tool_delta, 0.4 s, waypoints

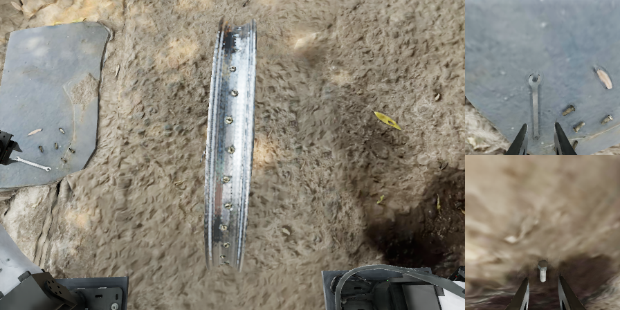R 528 855 -38, -6 99 -8, -80 -10 -59, 29. L -641 932 327, 6 99 12, 29 -13 95, 25. Camera 870, 1 94 33, 100 -1 0

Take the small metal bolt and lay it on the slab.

R502501499503496499501 L500500500500500500501
